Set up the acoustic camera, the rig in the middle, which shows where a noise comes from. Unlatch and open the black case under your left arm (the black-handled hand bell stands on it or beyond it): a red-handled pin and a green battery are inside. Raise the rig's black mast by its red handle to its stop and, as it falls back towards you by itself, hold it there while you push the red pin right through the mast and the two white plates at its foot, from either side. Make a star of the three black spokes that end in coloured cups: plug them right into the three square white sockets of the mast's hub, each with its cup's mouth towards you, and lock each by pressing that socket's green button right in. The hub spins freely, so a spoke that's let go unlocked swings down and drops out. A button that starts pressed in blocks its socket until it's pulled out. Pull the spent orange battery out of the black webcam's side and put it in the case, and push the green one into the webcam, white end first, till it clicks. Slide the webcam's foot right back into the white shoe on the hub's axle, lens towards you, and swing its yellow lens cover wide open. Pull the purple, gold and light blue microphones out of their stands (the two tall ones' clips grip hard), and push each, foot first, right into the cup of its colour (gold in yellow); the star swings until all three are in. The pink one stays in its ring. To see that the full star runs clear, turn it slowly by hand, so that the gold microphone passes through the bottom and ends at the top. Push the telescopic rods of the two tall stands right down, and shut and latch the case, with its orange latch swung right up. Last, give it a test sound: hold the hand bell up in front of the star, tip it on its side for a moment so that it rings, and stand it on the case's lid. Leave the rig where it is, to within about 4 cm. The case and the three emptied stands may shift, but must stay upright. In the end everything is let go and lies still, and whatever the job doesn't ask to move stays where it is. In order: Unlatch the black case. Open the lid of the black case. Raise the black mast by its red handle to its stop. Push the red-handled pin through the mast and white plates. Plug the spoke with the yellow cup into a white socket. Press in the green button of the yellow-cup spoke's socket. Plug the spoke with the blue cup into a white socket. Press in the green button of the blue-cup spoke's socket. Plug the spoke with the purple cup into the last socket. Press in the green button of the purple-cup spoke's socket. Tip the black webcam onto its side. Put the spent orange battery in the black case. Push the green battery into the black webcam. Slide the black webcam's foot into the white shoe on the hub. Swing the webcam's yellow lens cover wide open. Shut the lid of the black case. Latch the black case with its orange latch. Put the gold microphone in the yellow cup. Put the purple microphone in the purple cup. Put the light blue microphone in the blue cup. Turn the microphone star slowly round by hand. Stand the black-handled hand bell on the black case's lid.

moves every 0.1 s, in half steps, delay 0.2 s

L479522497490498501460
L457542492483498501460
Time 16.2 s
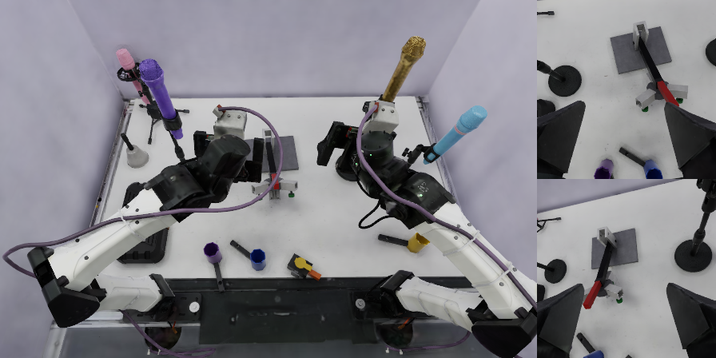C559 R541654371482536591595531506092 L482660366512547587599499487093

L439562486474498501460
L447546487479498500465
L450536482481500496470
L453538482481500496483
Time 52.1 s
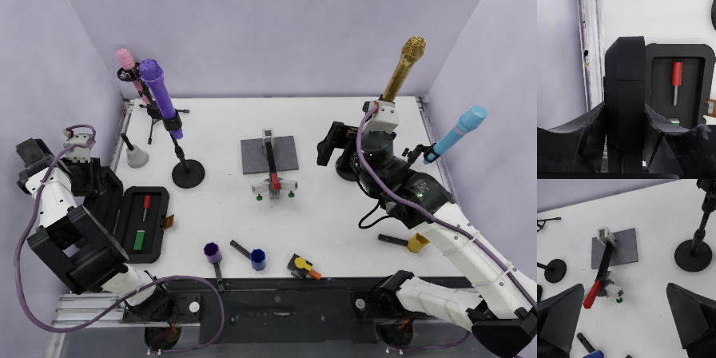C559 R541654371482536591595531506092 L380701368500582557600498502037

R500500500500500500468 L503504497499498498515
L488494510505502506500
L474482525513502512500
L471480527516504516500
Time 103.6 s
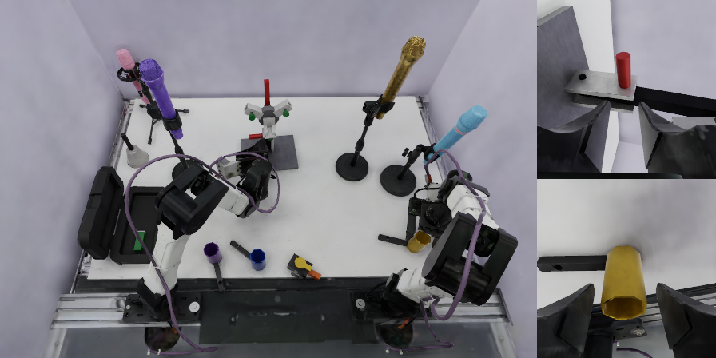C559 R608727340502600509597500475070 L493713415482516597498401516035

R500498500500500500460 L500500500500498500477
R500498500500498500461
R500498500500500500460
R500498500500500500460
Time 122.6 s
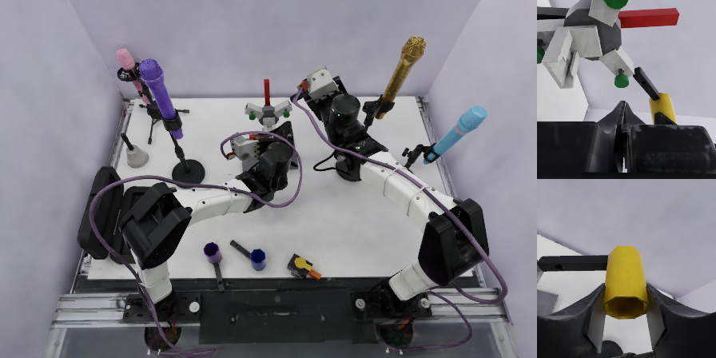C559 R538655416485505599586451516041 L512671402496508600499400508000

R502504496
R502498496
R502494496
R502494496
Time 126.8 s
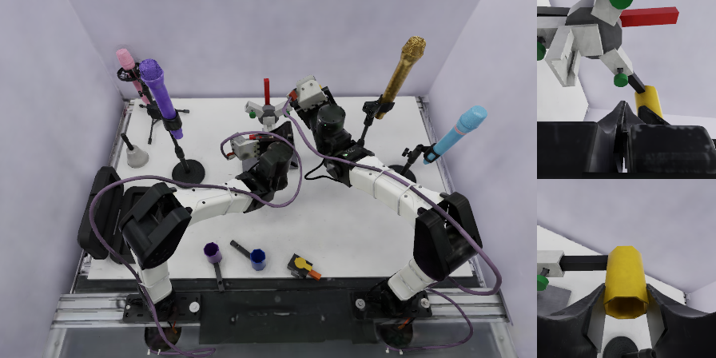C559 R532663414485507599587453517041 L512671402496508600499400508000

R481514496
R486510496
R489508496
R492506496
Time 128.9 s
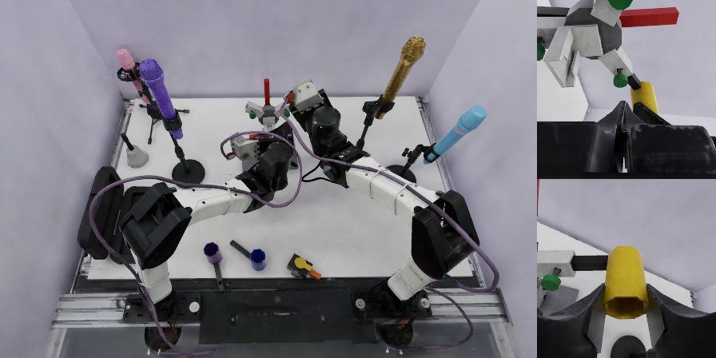C559 R529664414485508598588455517041 L512671403497507600499400507000

R496504498 L493514548
R496504498 L495506544
R496504498 L498504541
R497504500 L497504539501500502500
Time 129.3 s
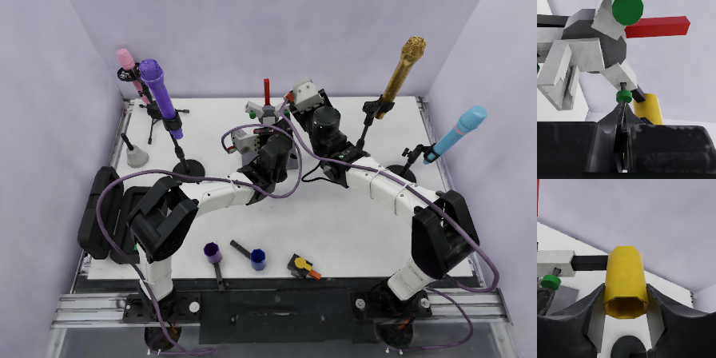C559 R529664414485508598588455517041 L511673410496508600499400508000

R497504500 L496502532
R497504500 L497502524
R497504500 L497502515
R497504500 L496500514
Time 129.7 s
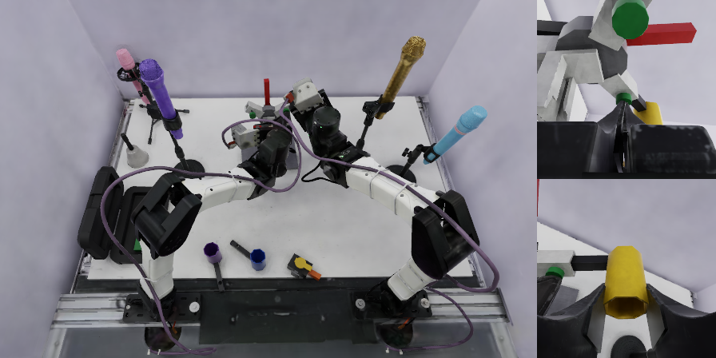C559 R529664414485508598588455517041 L511674413496508600498400508000

R497502500 L496500514
R497504500 L496500514
R497502500 L498500513
R497502500 L496500511
R497502500 L501498489
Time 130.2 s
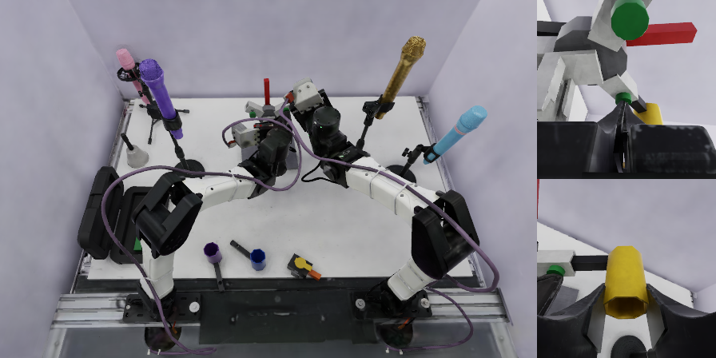C559 R529664414485508598588455517041 L512674413496508600499400508000

R496502498 L504494471
R496502498 L505492459502500499500
R496502498 L507492450
R497502497 L502490446
L502484441
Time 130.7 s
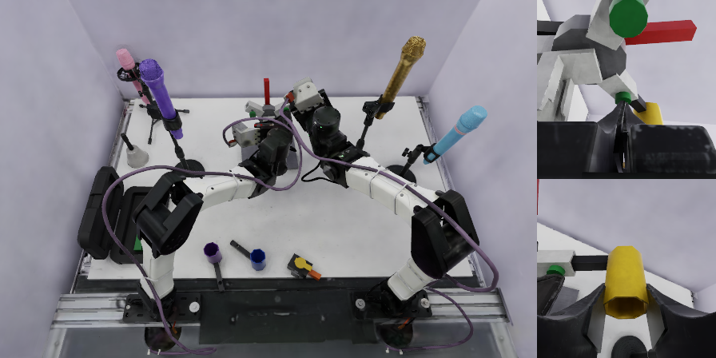C559 R529664414485508599588456517041 L512674413497508600500400508000

L499472443
L495466447503498495500
L493468451503498495500
L493474451
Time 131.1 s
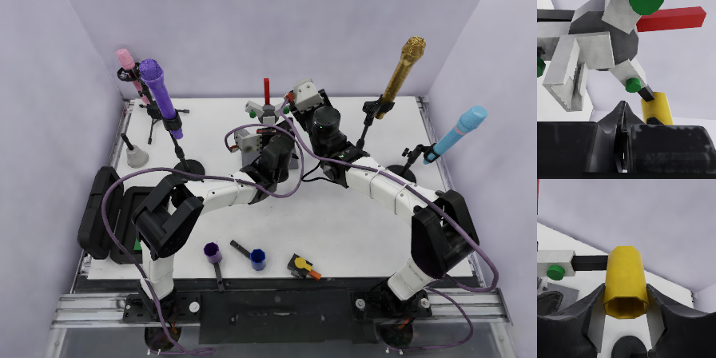C559 R529664414485508599588456517041 L513675409498509600501400509000

L494480453
L495482457
L493482464
L491482468
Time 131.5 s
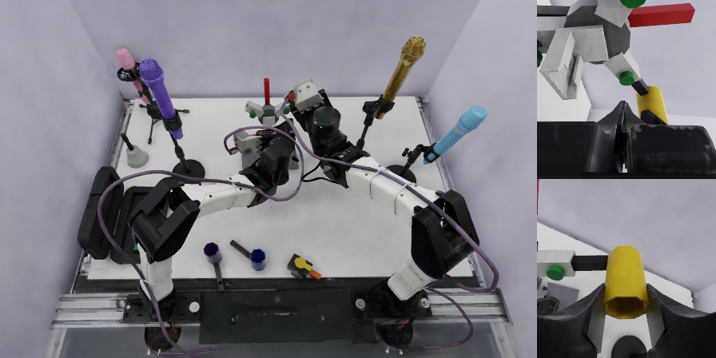C559 R529664414485508598588456517041 L514674406498508600501400508000

L491482468
L492480472
L496484483
L498496494
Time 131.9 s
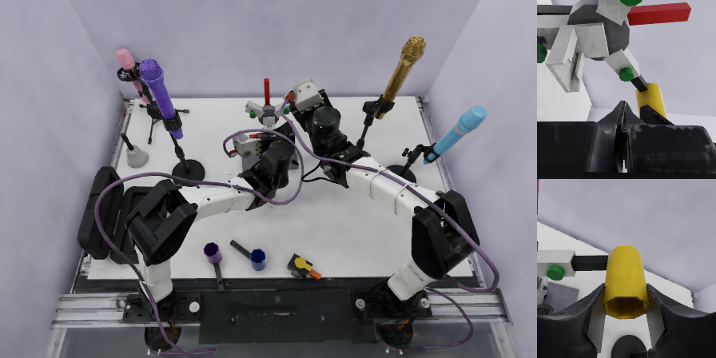C559 R529664414485508598588455518041 L513672403498507600500400507000

L498510501
L501516502
L501516502
L501514502
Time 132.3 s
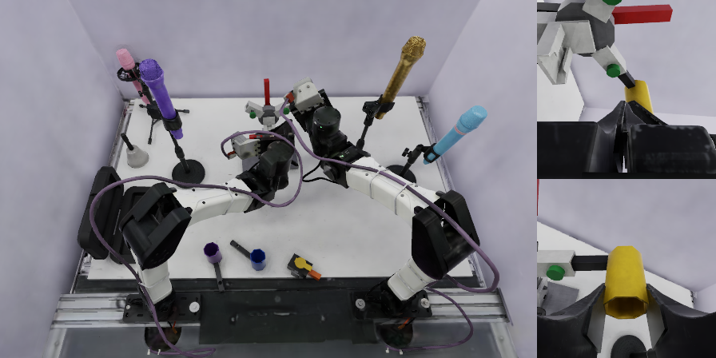C559 R529664414484508598588455518041 L512670402497506600498400506000

L503512503
L503510503
L504508502
L504508502
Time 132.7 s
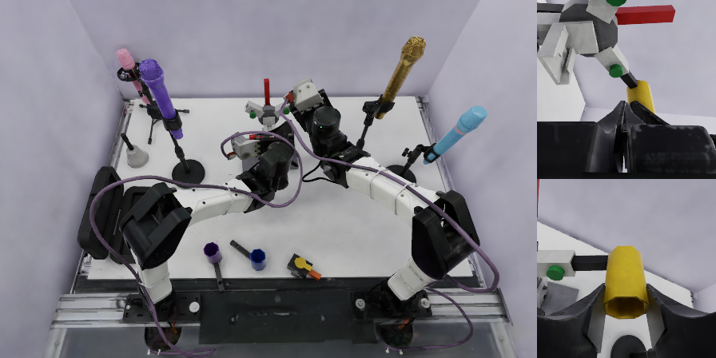C559 R529664414484508598588455518041 L512670402497507600498400507000

L503506503
L503506503
L504506502
R498502501500500500535 L504506502
R498502501500500500535 L504506502
R498502501500500500534 L503504503
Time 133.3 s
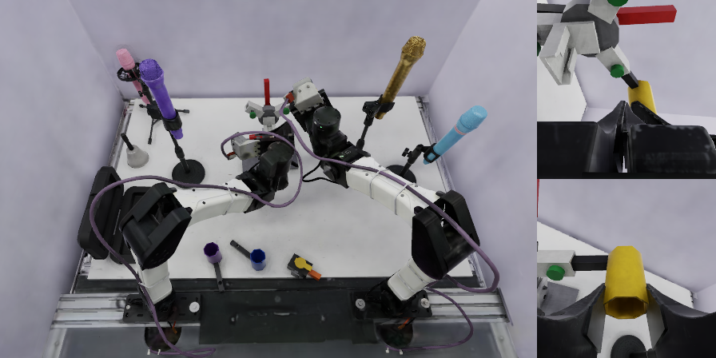C559 R529664414484508598588455518041 L512671402497507600499400507000

R518488509505510503505 L504498502
R522484510507512505500 L510488499502504496500
R523482512508514506500 L512486498503506495500
R522482510508514506500 L512486498503506495500
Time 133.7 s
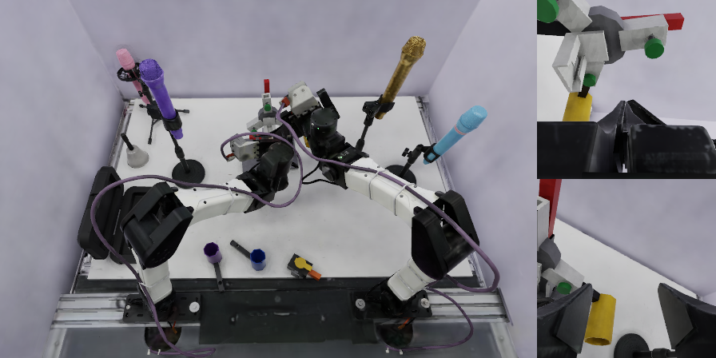C559 R526667412479512597585454525073 L511673402494509599501400509000

R527478482508514506500 L512478471503506495500
R529472454507512505500 L512470446503504495500
R531468432504510505500 L498442444503504495500
R530456417502508506500 L477408451505502493500
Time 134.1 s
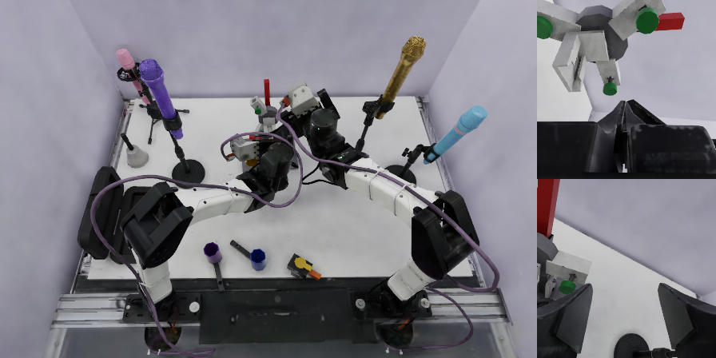C559 R527668411481512597586454523074 L512675401495510599502400510000

R524446420502506509500 L460382468506500492500
R527460414491504511500 L445376481506496492500
R534482413478502508500 L444382490503496495500
R544492410471502506500 L445384494503496497500
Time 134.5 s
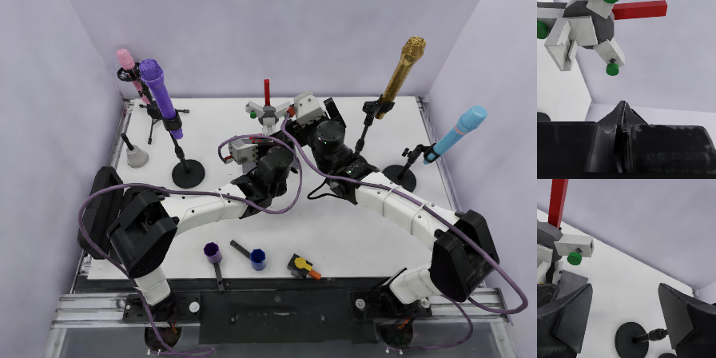C559 R528660399478509597587457523074 L510665394498509600501400509000

R552490406468502509500 L438388498
R547484400467500510500 L424392504502490499500
R552470404466502513500 L426402499500490503500
R551466436478508511500 L445432494498492504500
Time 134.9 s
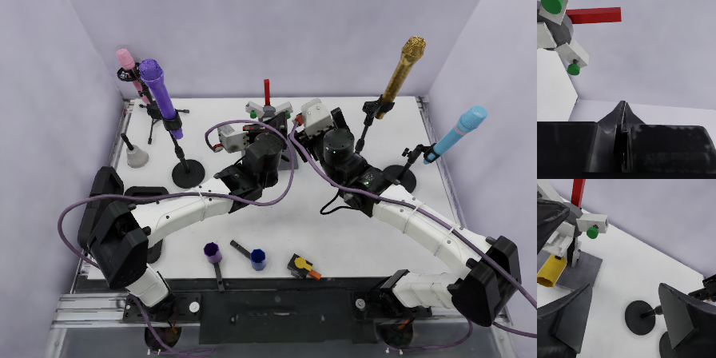C559 R530661384472523593586464535074 L505649394500507600497400507000

R548462436479508512500 L459460492497494505500
R547466429476508512500 L469484495495494507500
R546462414472506513500 L473494496495494507500
R542456435483510514500 L472486498498492504500
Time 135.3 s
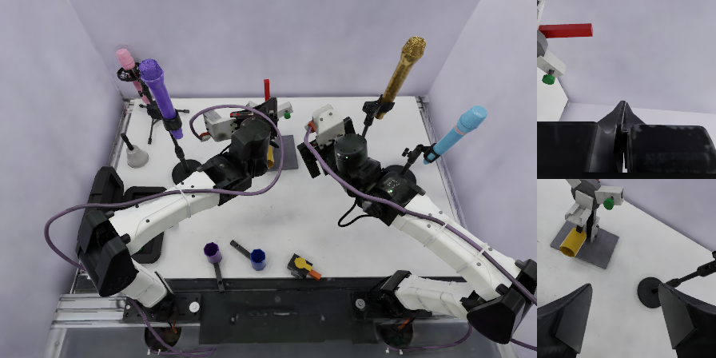C559 R532661373468536587586473543074 L502642394500507600498400507000

R532474436483512511500 L472480498501492502500
R522498437481516508500 L473478499503492500500
R512510427477516507500 L479478497504494499500
R522494452487520506500 L486484499
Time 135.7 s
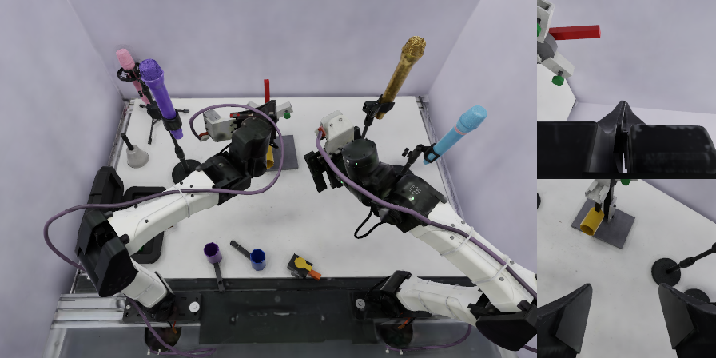C559 R532661360463547580585483549074 L501642394499509600499400509000

R522498461490524506500 L493494501
R518504466490528506500 L497502503
R508512459488528505500 L500504503
R508506472493526504500 L501504502
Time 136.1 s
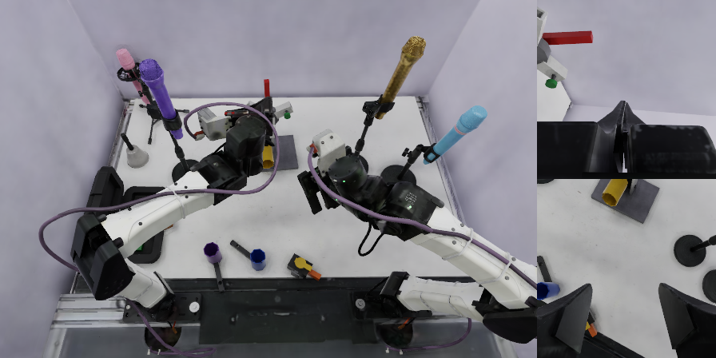C559 R529666349462557573585490552074 L499640393498507600498400507000

R509512477491530502500 L501504502
R508514478493530504500 L503504503
R500520466490528503500 L504504502
R503512479495526504500 L504504502
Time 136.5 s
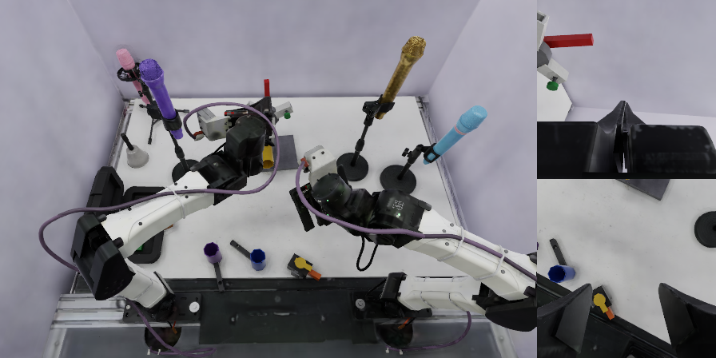C559 R525673340464565567586496551074 L499640393497507600499400507000

R504516481494528502500 L504504502
R502522480494528502500 L504504502
R495532470490526501500 L504504502
R500524484494524500500 L503504500
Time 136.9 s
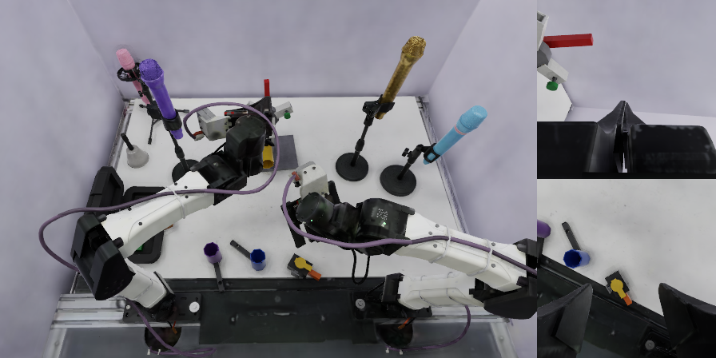C559 R521678331465571561587502548074 L499640393497507600499400507000

R498530486494526500500 L503506500
R494534484492526499500 L503506500
R485544473489524499500 L501508502
R491534486493522498500 L503508500
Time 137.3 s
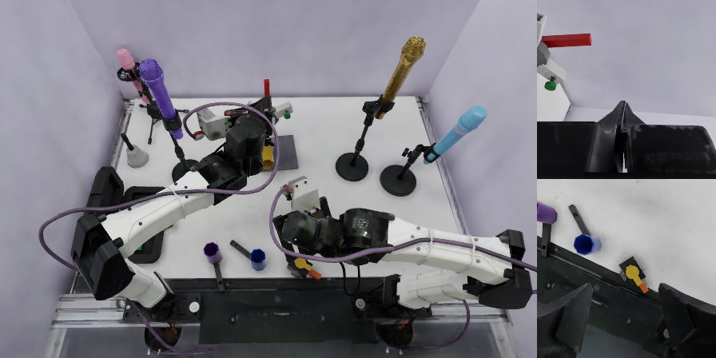C559 R517685324468577555589506544074 L499639393497507600499400507000

R483538499492524496500 L503506500
R475542511490526495500 L501508502
R461554512488526492500 L501508502
R466536516492522496500 L501508502
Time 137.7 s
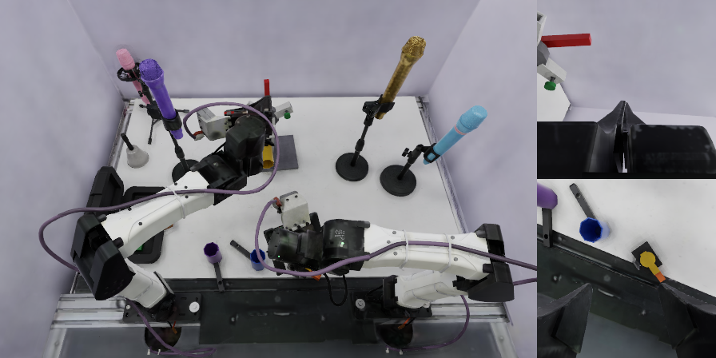C559 R513693318474583549592506538074 L499639393497506600498400506000

R455526525494524502500 L503506500
R442518533497524505500 L501506502
R433522538495526504500 L500504500
R440520540497524503500
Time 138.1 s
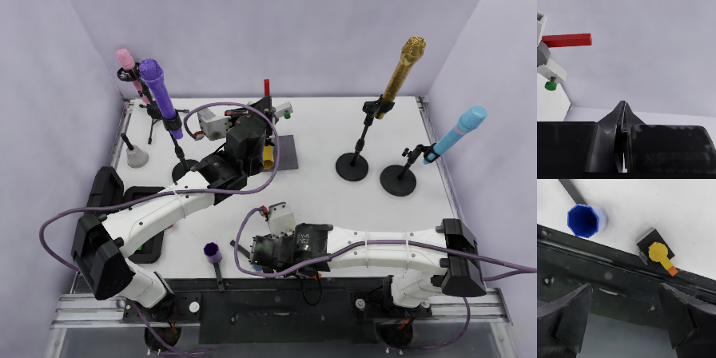C559 R508704315484590541595502532074 L499640393497507600499400507000

R451514541498522504500
R457502542501520504500
R458498543502520506500
R462498545504518505500
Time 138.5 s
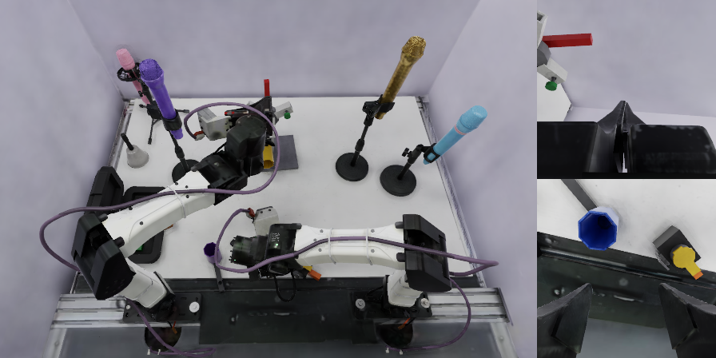C559 R501713315491593535597500526074 L499640393497507600499400507000

R472498544505518503500
R476490543507516505500
R476486543508514504500
R478486542508514504500
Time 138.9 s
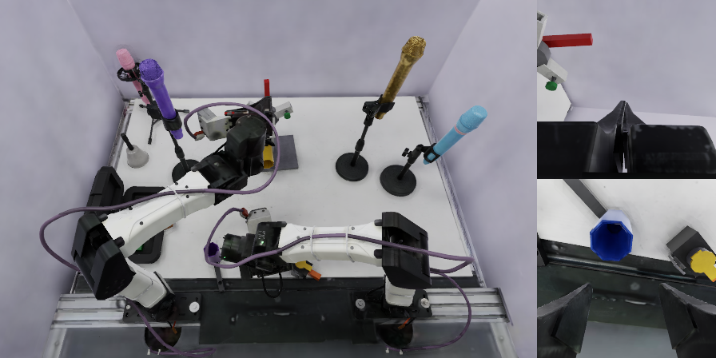C559 R497717316494595532598499522074 L499640393497507600499400507000

R479488544508514504500
R484490543508512501500
R488486544510512502500
R489480546511510504500
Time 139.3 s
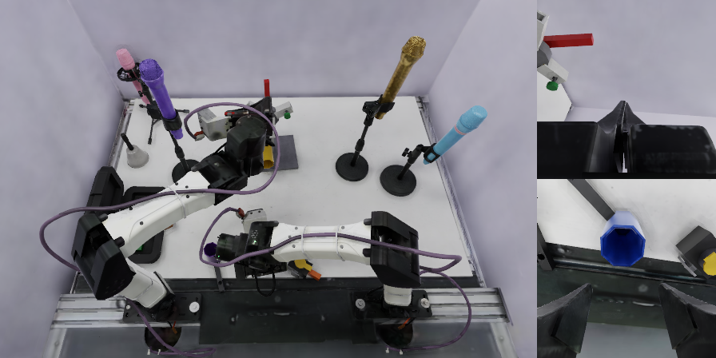C559 R494719316495595529598499520074 L499640393497507600499400507000

R495476544511510504500
R496474545514510504500
R496474545514510504500
R496474545514510504500
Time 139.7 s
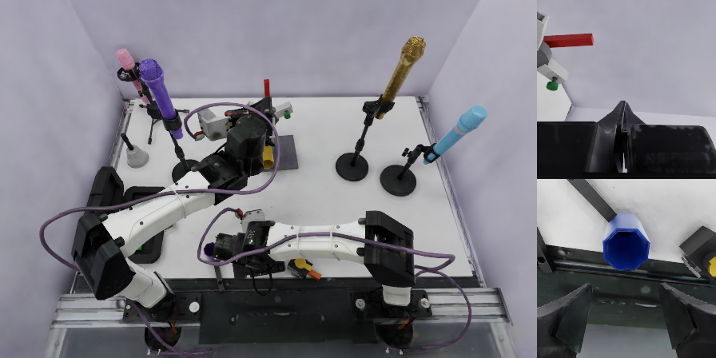C559 R494720316496596529598499519074 L499640393497507600499400507000

R496476542513508502500
R500482531511506501500
R504490517509502498500
R508496506
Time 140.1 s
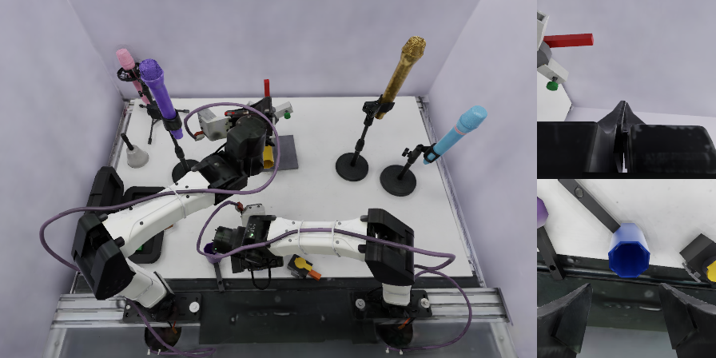C559 R492717321493594532599502515074 L499640393497507600499400507000

R508498501
R504498499
R502498496
R499498496
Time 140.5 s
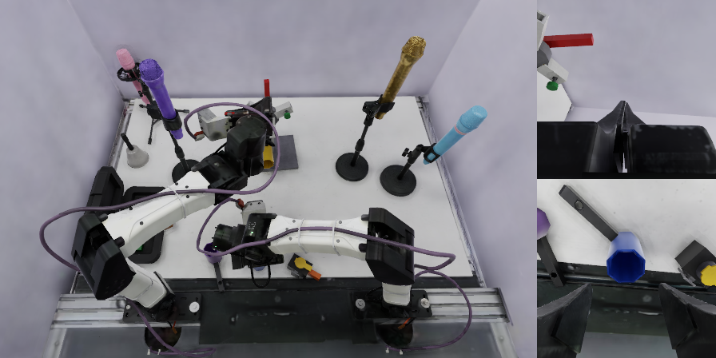C559 R493716322495594535599500515074 L499640393497507600499400507000

R499498496
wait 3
R498516507
R496528514
R496538517
R497544518
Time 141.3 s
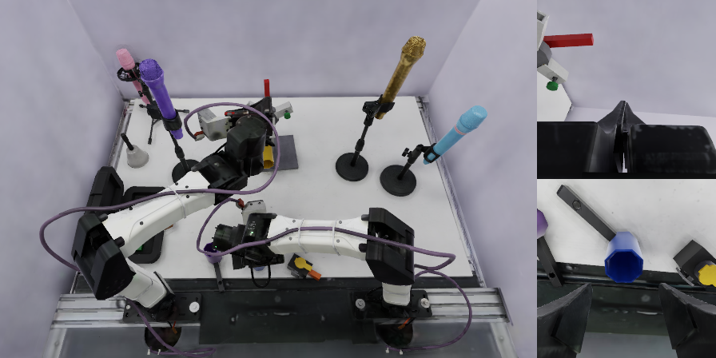C559 R493716322495594535599499515074 L499640393497507600499400507000

R501552517
R505554512
R505552509
R504548507
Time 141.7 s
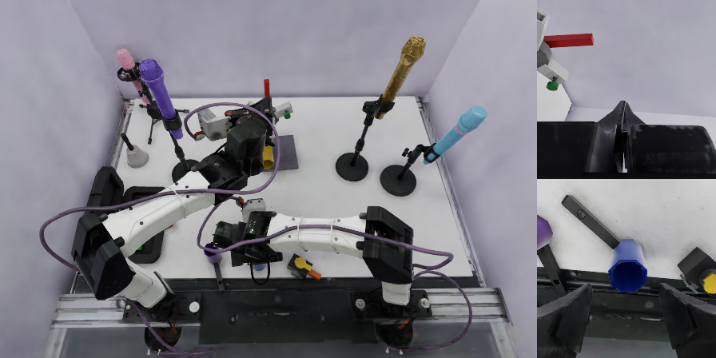C559 R492719324494593535599501514074 L499640393497507600499400507000

R505546509
R505546509
R508544506
R508538504
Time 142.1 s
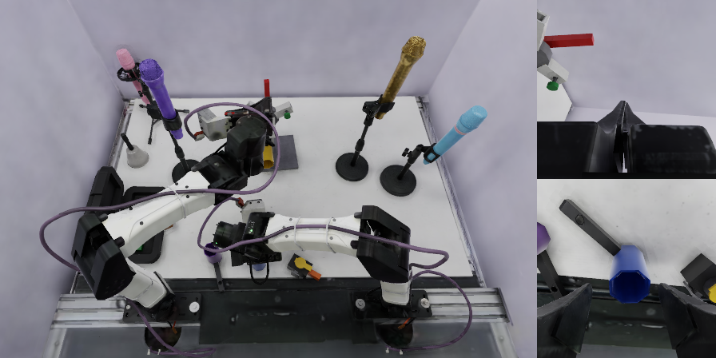C559 R491722325494593535599501514074 L499640393497507600499400507000

R508534501
R508530501
R508530501
R510530499496498495500
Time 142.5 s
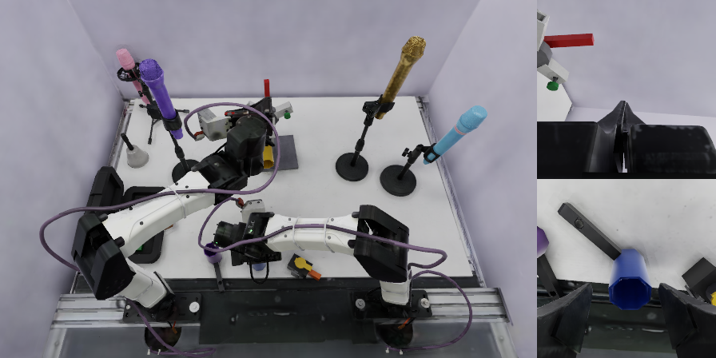C559 R491723326494593536599502514074 L499640393497507600499400507000

R510528499
R506518498
R499504498
R496498498
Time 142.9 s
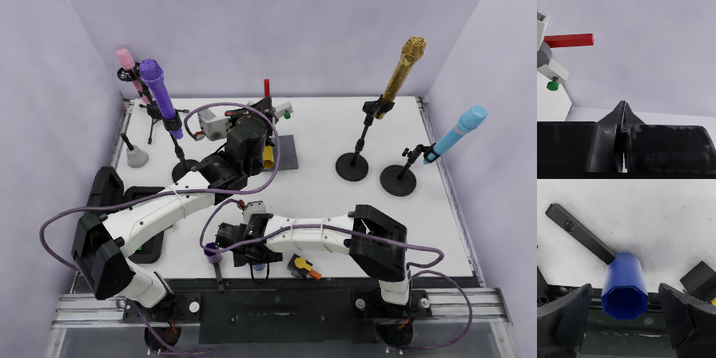C559 R493727326496594535599499514074 L499640393497507600499400507000

R497498497
hold
hold
hold
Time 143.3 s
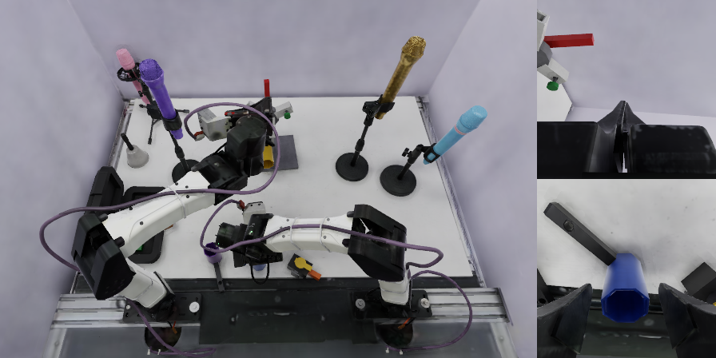C559 R492727326495594534599500515074 L499640393497507600499400507000

R500498500500500500460
R500498500500500500460
R500498500500500500460
R500498500500500500460
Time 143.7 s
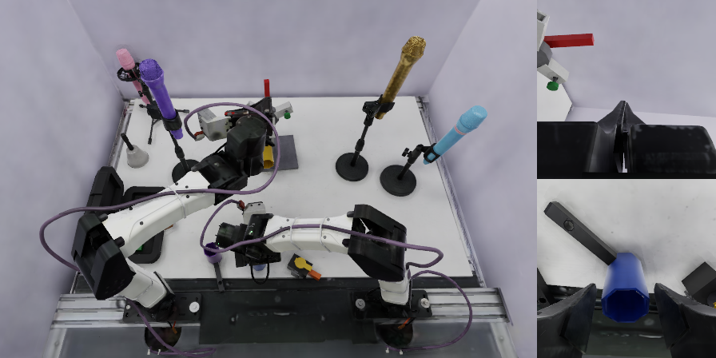C559 R492727326495594534599500515040 L499640393497507600499400507000

R501498502500500500460
R500498500500500500460
R501468502
R501438502
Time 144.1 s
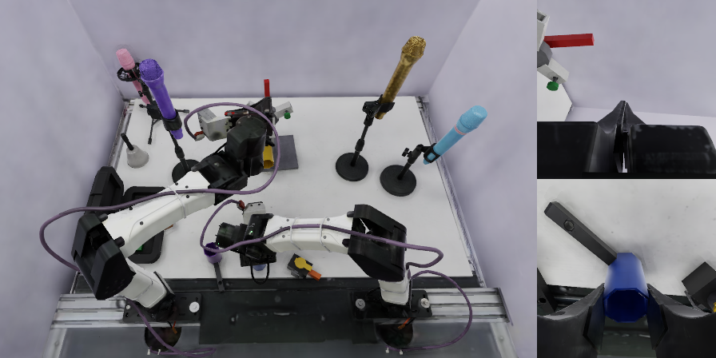C559 R492727326495594534599500515041 L499640393497507600499400507000

R513418518510494497490
R523402536519488495490
R538408551531482490490
R550412565538478486490
R551418572542474485490
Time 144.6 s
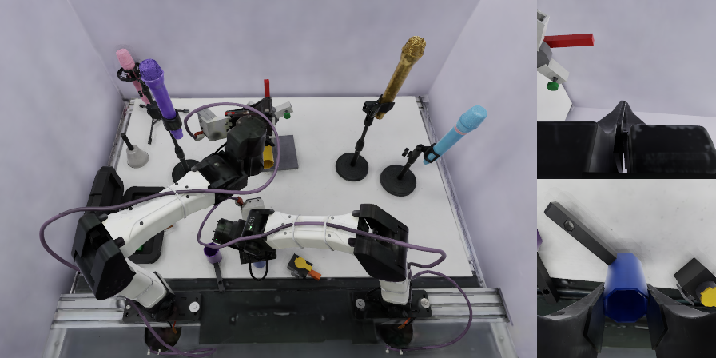C559 R494719328497593536598496519041 L499640393497507600499400507000

R553424575544474484490
R557430577544474481490
R562436576544474478490
R559438576546472480490
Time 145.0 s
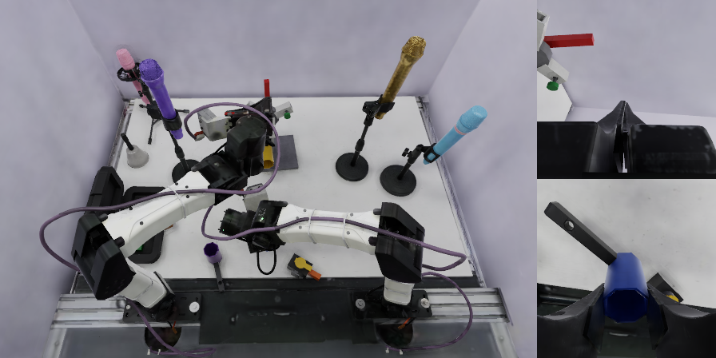C559 R501711336497587550595486529041 L499640393497507600499400507000

R553436578547472481490
R549432579550472484490
R543428582551472486490
R540428581549474487490
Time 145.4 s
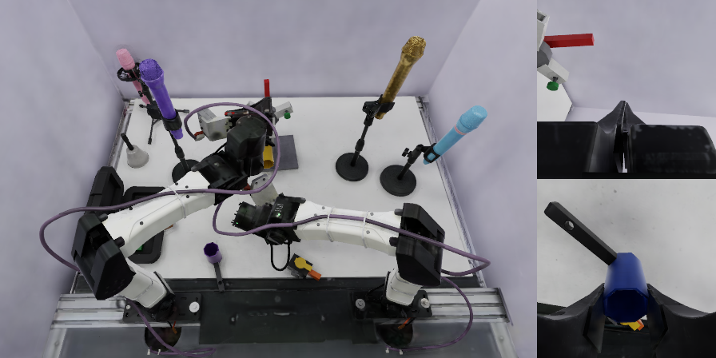C559 R510706344498578562588471539041 L499640393497507600499400507000

R538426583549474487490
R538422586549474487490
R537420587551474486490
R535414588551474486490
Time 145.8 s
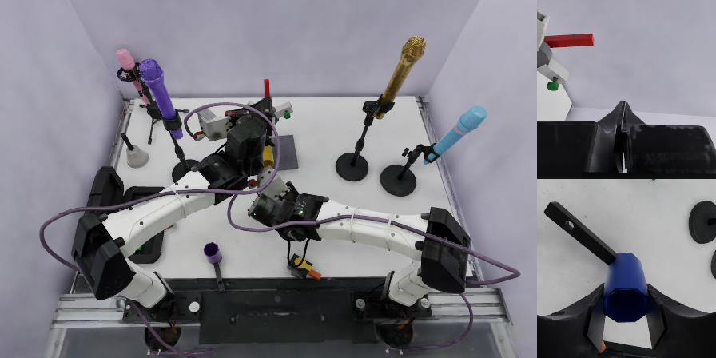C559 R518700354494567574579458545041 L499640393497507600499400507000

R531410589551474489490
R517422570542482494490
R515420571540482495490
R512418571540480495490
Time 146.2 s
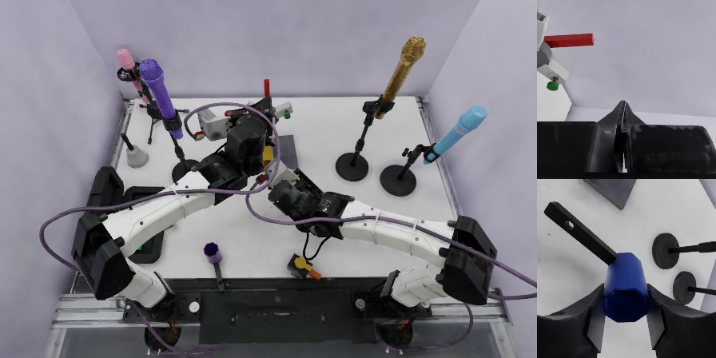C559 R525693365490555583569443545041 L499640393497507600499400507000

R513430559534482497490
R517424564537480497490
R511416566537476497490
R505426556534478500490
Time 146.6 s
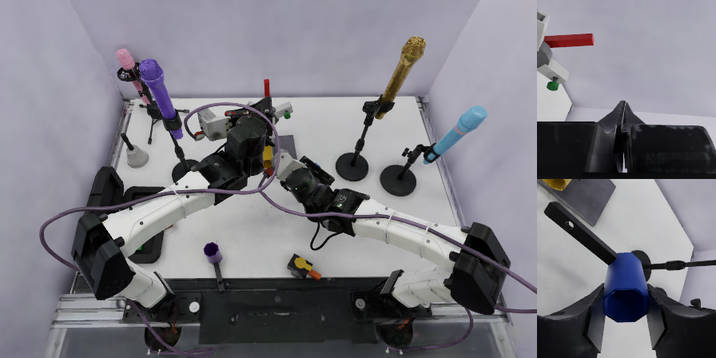C559 R530687373487545588561434543041 L499640393497507600499400507000

R510420562536478499490
R508414562538474499490
R503422553535476502490
R511414559540476501490
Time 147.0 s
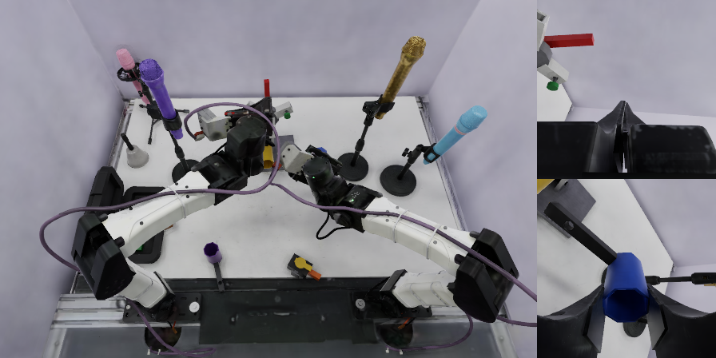C559 R534682382482537591553426541041 L499640393497507600499400507000

R508408559541472499490
R503414550537474500490
R507412549538476502490 L514526507503504500500
R499414543537474500490 L527552514507508499500
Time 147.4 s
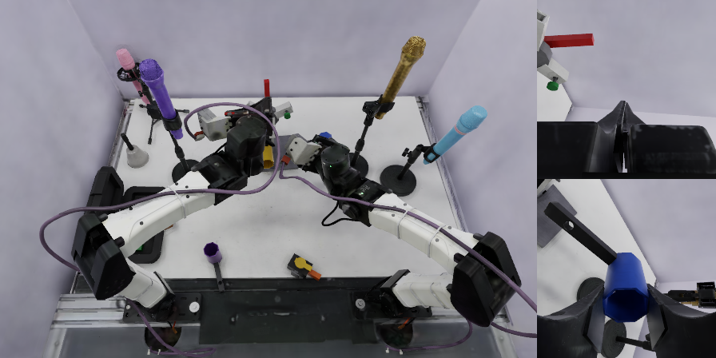C559 R540677391476529593546420537041 L499640393497507600499400507000

R502414546540474501490 L538576520513512500500
R501422538535478502490 L538558520513512500500
R499422540535478502490 L545558525516514500500
R495426541534476500490 L549556527517514499500
